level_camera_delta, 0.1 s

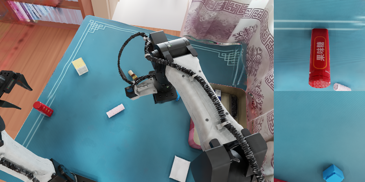R 78 575 250, 0 100 2, -21 -2 98, 48. L -384 567 236, 36 93 -10, 28 -1 96, 67. Camera 699, 0 91 42, 100 0 0

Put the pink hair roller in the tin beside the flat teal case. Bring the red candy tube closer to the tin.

R471498490497493499499 L500500500500500500501
